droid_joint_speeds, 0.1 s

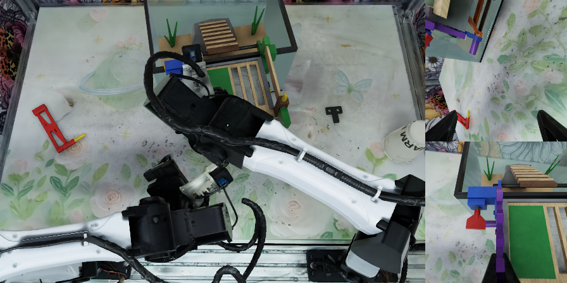R joints 59 106 105 -55 32 39, 309 45 246, 70 14 -70, 18 -98 -1, 7. L joints -78 77 56 -57 -47 -13, 174 84 156, 75 1 -66, -57 -49 -65, 91. Camera -1 3 844, 34 2 -94, 1 -100 -2

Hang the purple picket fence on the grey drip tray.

[-0.01, 0.00, -0.02, 0.01, -0.01, -0.01, 1.00, 0.00, 0.00, 0.00, 0.00, 0.00, 0.00, 0.03]
